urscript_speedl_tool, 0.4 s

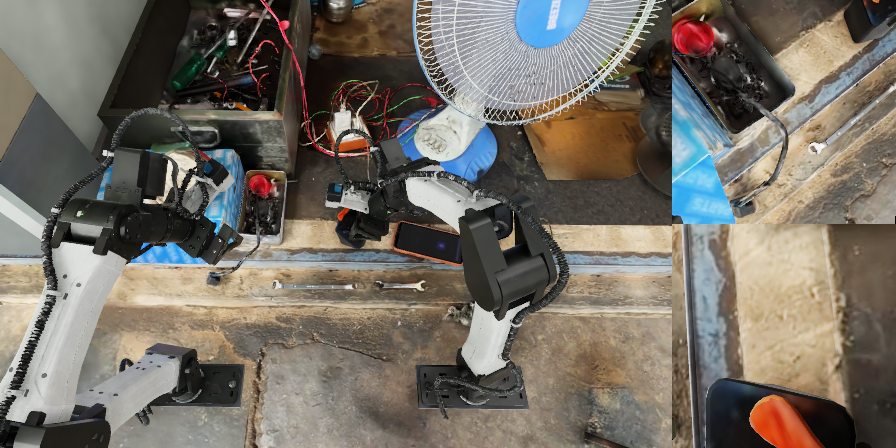R 25 791 439, -54 84 5, 13 3 99, 61. L -223 622 346, 37 83 43, 78 -3 -62, 93. Camera 855, -2 87 49, 100 2 0

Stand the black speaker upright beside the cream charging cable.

speedl(in_tool([0.000, 0.000, 0.000, 0.00, 0.00, 0.00]), a=5) # right
rq_move(118) # right
speedl(in_tool([0.000, 0.002, 0.000, -0.02, -0.01, -0.01]), a=5) # left
rq_move(0) # left
